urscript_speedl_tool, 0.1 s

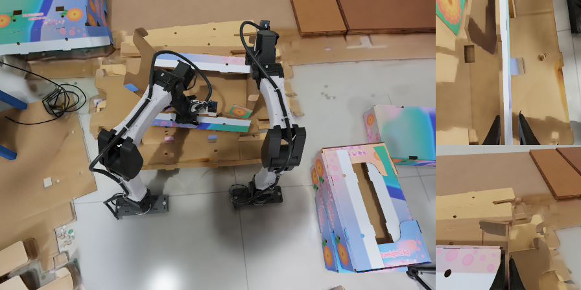R 171 728 670, 5 52 85, 100 -2 -5, 3. L -56 821 415, 40 92 -7, -9 -4 -100, 18. Camera 1017, 3 93 36, 100 -3 0

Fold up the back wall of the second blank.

speedl(in_tool([0.000, 0.006, 0.000, 0.00, 0.00, 0.00]), a=5) # right
rq_move(255) # right
speedl(in_tool([0.014, -0.042, -0.027, 0.03, -0.02, -0.03]), a=5) # left
rq_move(139) # left
